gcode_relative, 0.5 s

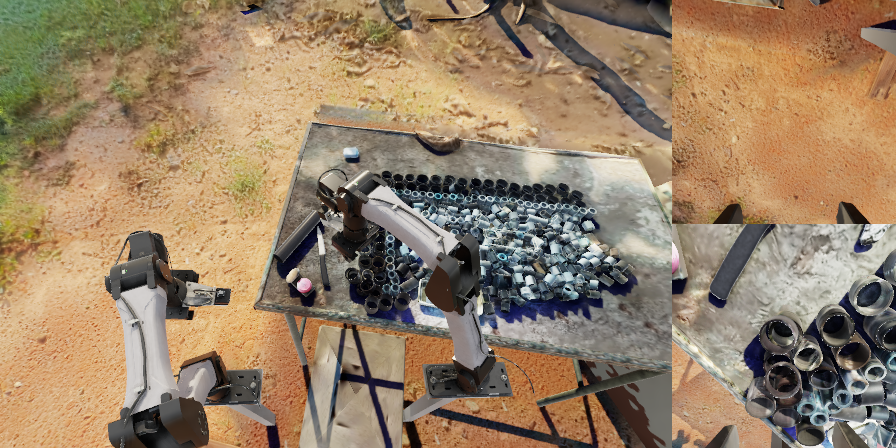R 287 -37 158, 0 -2 -100, 71 -71 1, 51. L 160 350 172, 23 -3 -97, -97 5 -23, 52. Camera -159 25 955, 55 -2 -83, -3 -100 0

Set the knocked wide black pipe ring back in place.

M2
